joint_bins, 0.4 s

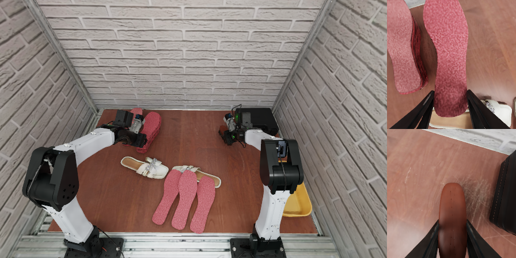R joints 2 119 78 -12 -12 -16, 512 -252 52, 57 23 -79, 38 -93 0, 43. L joints -11 107 75 -27 3 7, 449 210 93, 48 -14 -86, -31 -95 -2, 56. Camera -52 -57 802, 63 -1 -78, 0 -100 1

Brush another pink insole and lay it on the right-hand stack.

128 128 128 128 128 128 78 128 128 128 128 128 128 123
